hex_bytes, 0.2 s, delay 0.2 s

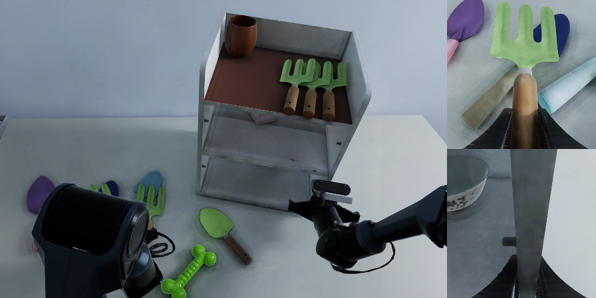R 298 660 504, 15 43 89, 99 -1 -16, 11. L -199 681 384, -49 57 66, 85 14 51, 21. Camera 728, 6 71 70, 100 -8 0

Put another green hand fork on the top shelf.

800800800800800800FFF8757EB7A4800800800FFF
